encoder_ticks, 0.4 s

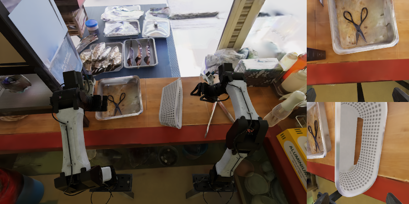R joints -4 103 98 -71 -35 7, 388 -189 210, 25 56 -79, -3 -81 -59, 70. L joints 13 76 98 -83 6 11, 276 302 308, 49 0 -87, 0 -100 0, 95. Camera -130 33 923, 56 1 -83, 0 -100 -1
2002,3217,3166,1245,1646,2132,70,2192,2915,3167,1100,2120,2171,95

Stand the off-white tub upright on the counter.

2026,3301,3190,1303,1513,2195,70,2192,2915,3167,1100,2120,2171,95
